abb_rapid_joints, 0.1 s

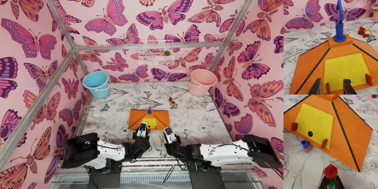R joints 82 62 18 -2 47 31, 156 -83 100, 79 35 -50, 45 -89 10, 9. L joints -78 80 19 35 -61 -18, 207 62 135, 95 -22 -22, -24 -97 -9, 29. Camera -118 65 872, 63 0 -78, -2 -100 -2
T_ROB_R: MoveAbsJ [81.7,62.4,17.8,-2.3,47.2,31.4], vmax, fine, tool0;
T_ROB_R: g_MoveTo 9.2;
T_ROB_L: MoveAbsJ [-77.8,79.7,18.7,35.1,-61.5,-17.7], vmax, fine, tool0;
T_ROB_L: g_MoveTo 29.5;

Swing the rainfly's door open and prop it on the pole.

T_ROB_R: MoveAbsJ [85.6,70.3,17.0,13.3,57.8,35.0], vmax, fine, tool0;
T_ROB_R: g_MoveTo 0.0;
T_ROB_L: MoveAbsJ [-81.0,87.5,20.0,38.8,-72.8,-27.7], vmax, fine, tool0;
T_ROB_L: g_MoveTo 30.0;
